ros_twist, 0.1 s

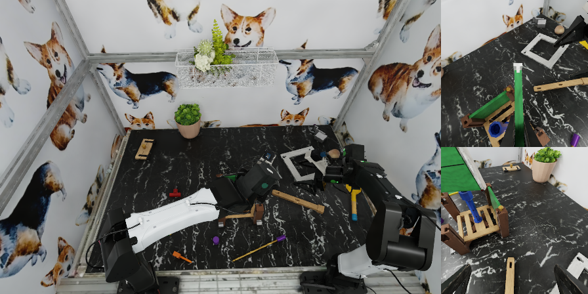R 327 -235 184, 38 82 -43, 91 -42 0, 94. L 267 -66 268, 73 -38 -57, -54 -83 -14, 8. Camera -130 61 891, 64 -1 -76, -3 -100 -1

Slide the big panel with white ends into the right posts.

right_twist: {linear: {x: 0.000, y: 0.000, z: 0.000}, angular: {x: 0.00, y: 0.00, z: 0.00}}
right_gripper: {position: 0.094}
left_twist: {linear: {x: 0.025, y: -0.034, z: -0.023}, angular: {x: -0.11, y: 0.29, z: 0.65}}
left_gripper: {position: 0.000}
